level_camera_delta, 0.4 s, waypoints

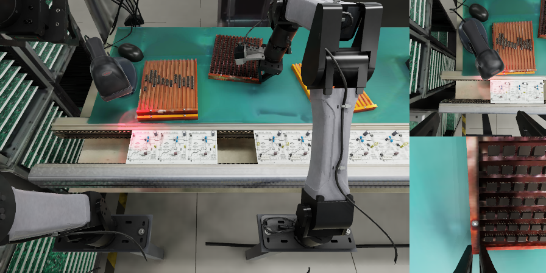R 190 541 558, -13 99 3, 16 -1 99, 10. L -275 248 350, -1 87 49, 100 0 1, 92. Camera 569, 0 85 52, 100 0 0

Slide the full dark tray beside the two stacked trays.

R500477499502499499490 L500500500
